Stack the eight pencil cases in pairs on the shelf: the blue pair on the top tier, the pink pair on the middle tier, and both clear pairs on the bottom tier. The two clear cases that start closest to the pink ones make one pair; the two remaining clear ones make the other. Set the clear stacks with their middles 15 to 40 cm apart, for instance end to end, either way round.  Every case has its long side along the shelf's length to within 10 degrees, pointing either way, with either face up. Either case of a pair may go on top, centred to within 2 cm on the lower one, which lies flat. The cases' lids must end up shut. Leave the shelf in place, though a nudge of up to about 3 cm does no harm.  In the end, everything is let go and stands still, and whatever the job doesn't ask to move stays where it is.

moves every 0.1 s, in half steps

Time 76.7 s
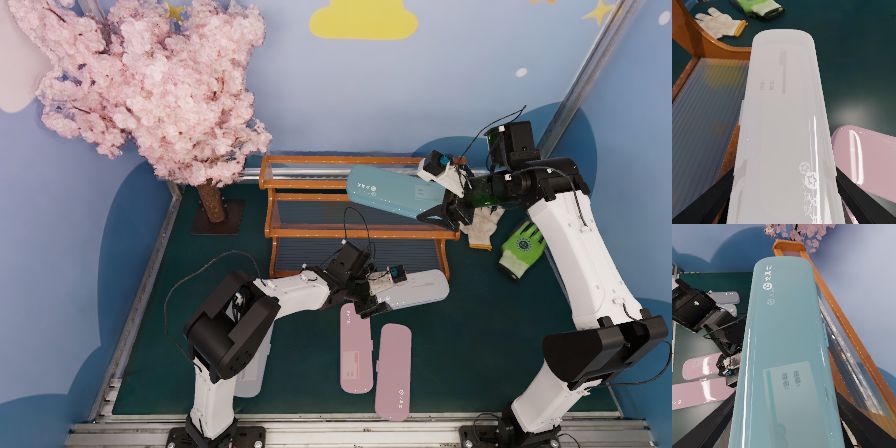C552 R542637373432563537532480593071 L533706358569569522518513402071

L508492502
L506494502
L504496501
hold
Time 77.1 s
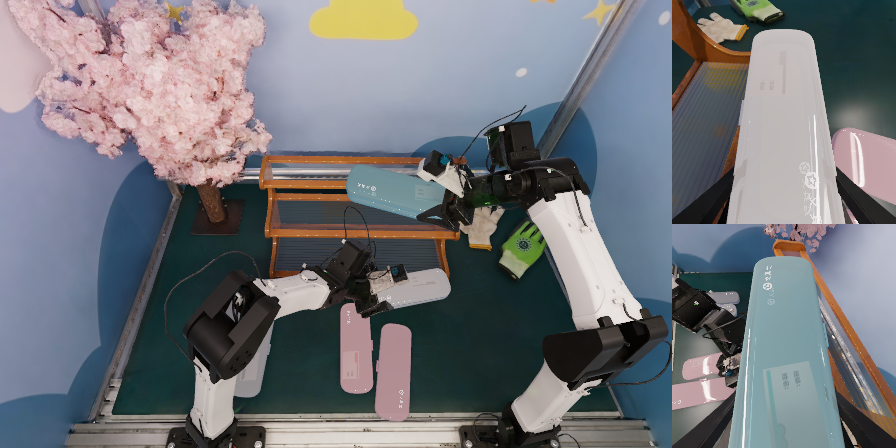C552 R542637373432563537532480593071 L534705358570568522517513402071

hold
hold
R500498515 L497498518
R500496531 L493496535
R497496559 L486498562
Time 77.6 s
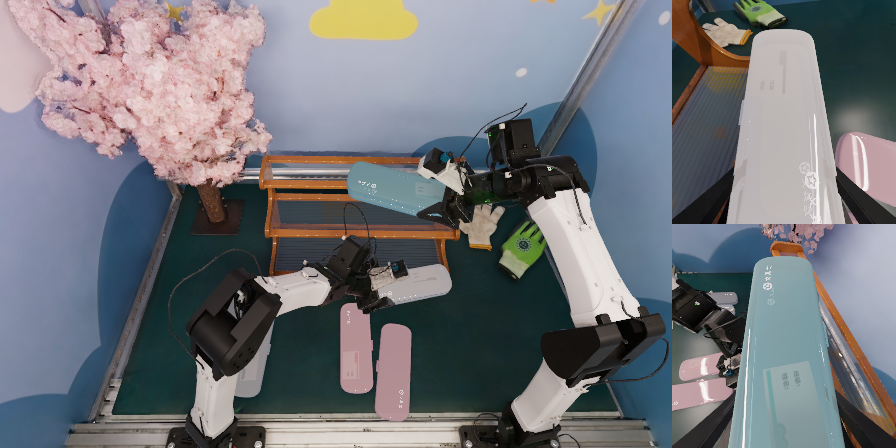C552 R542636376432562538532478592071 L534704362571567523518514403071

R496502578498502499490 L478502575
R496510561494502500490 L477510556497502505490
R499524551492502500490 L482522545496504507490
R501528542492500500490 L489532534494506507490
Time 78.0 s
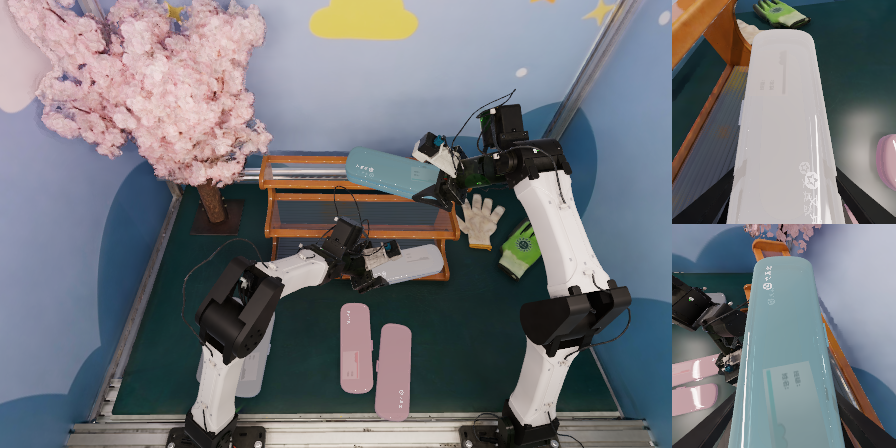C552 R542637388432562539533478592071 L532703375571566525520516403071

R500520533 L494530523494506507490
R500526533 L494534513495504505490
R499528527 L493530504495502505490
R499526527 L497528505495502503490
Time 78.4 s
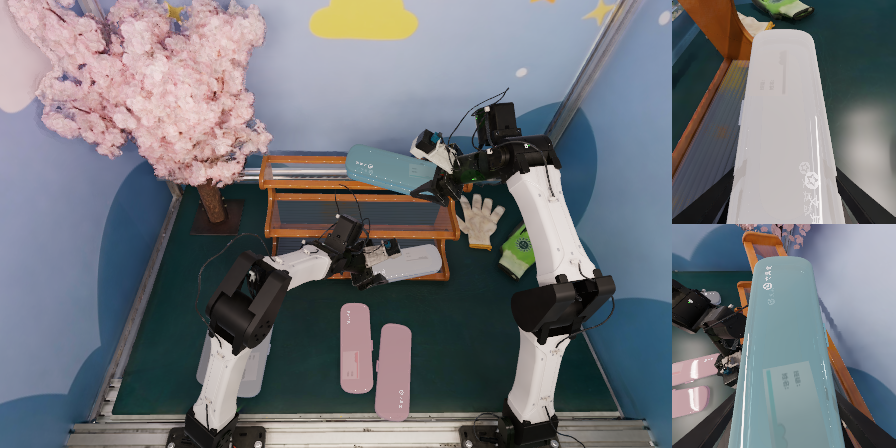C552 R542640393432562539533479592071 L532708378571567523518515403071

R499520520 L497520505
R498520516 L501514504
R497518512 L506510502
R497520512 L510508501
